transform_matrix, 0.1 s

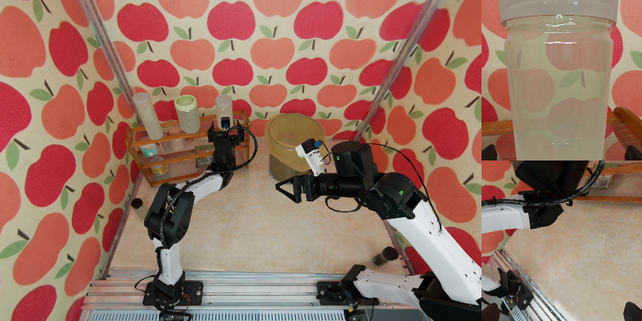R 209 -67 386, 43 70 -56, 57 -70 -43, 95. L 536 132 326, 98 9 18, 10 -99 -2, 95. Camera -134 72 883, 65 0 -76, 0 -100 0
right matrix: 0.700 0.570 0.431 0.209 0.135 -0.697 0.704 -0.067 0.702 -0.434 -0.565 0.386; gripper: 0.095
left matrix: -0.176 0.100 0.979 0.536 -0.040 -0.995 0.094 0.132 0.984 -0.023 0.179 0.326; gripper: 0.095

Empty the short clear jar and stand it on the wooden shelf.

right matrix: 0.700 0.569 0.432 0.209 0.134 -0.698 0.703 -0.067 0.701 -0.434 -0.565 0.386; gripper: 0.096
left matrix: -0.235 0.100 0.967 0.494 -0.016 -0.995 0.099 0.130 0.972 0.008 0.236 0.354; gripper: 0.096
